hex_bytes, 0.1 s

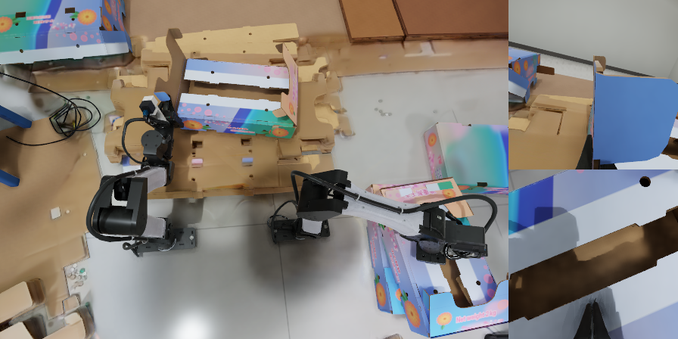R 522 817 82, 52 85 -13, -23 0 -97, 0. L -253 773 537, 3 -15 99, 97 -25 -6, 3. Camera 1017, 3 93 36, 100 -3 0

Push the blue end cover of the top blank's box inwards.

7FC7FE809800800800FFF800800800800800800FFF
